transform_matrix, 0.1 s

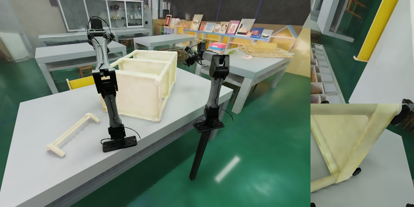R 523 -361 312, 89 19 -42, 37 -82 43, 83. L 419 357 471, 89 18 -42, -26 -56 -79, 69. Camera -562 248 664, 79 -22 -56, -27 -96 0
right matrix: 0.261 0.373 0.890 0.523 0.540 -0.821 0.186 -0.361 0.800 0.432 -0.415 0.312; gripper: 0.083
left matrix: 0.378 -0.262 0.888 0.419 -0.811 -0.556 0.181 0.357 0.447 -0.788 -0.423 0.471; gripper: 0.069

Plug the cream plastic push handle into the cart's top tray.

right matrix: 0.125 0.381 0.916 0.545 0.587 -0.773 0.242 -0.356 0.800 0.507 -0.320 0.317
left matrix: 0.497 -0.381 0.779 0.376 -0.791 -0.569 0.226 0.377 0.357 -0.729 -0.584 0.421; gripper: 0.070
